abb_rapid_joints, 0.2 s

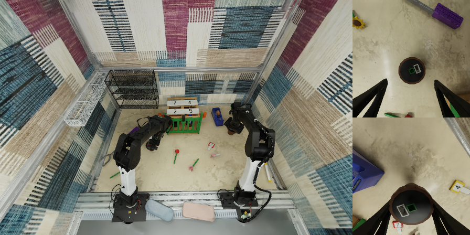R joints -5 115 94 -58 8 39, 425 -362 82, 17 -15 -97, -69 -72 -1, 72. L joints -29 111 89 -77 -24 -113, 323 207 98, 6 43 -90, 99 -13 0, 92. Camera -124 30 897, 64 1 -77, -1 -100 -2
T_ROB_R: MoveAbsJ [-4.6,114.5,93.8,-57.8,7.8,38.7], vmax, fine, tool0;
T_ROB_R: g_MoveTo 71.7;
T_ROB_L: MoveAbsJ [-28.9,110.9,89.4,-77.2,-23.9,-112.8], vmax, fine, tool0;
T_ROB_L: g_MoveTo 91.7;

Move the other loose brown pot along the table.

T_ROB_R: MoveAbsJ [-2.4,116.6,95.9,-60.2,11.7,55.5], vmax, fine, tool0;
T_ROB_R: g_MoveTo 30.6;
T_ROB_L: g_MoveTo 92.6;
